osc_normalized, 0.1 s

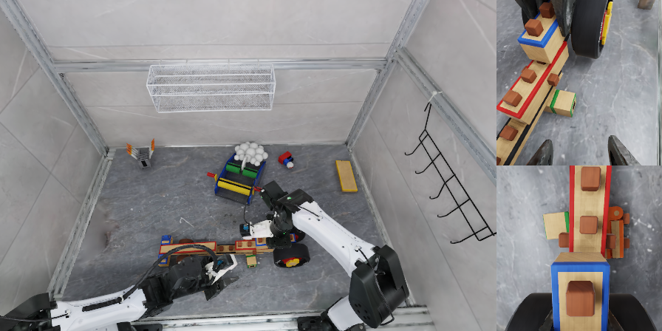R 237 -134 114, -3 18 -98, 100 0 -3, 31. L 152 -6 101, 32 -80 -51, -93 -37 -1, 45. Camera -67 -30 912, 61 -4 -79, -5 -100 2

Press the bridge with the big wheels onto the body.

[0.000, 0.013, -0.005, -0.005, -0.003, 0.000, 1.00, 0.000, 0.000, 0.000, 0.000, 0.000, 0.000, -0.02]
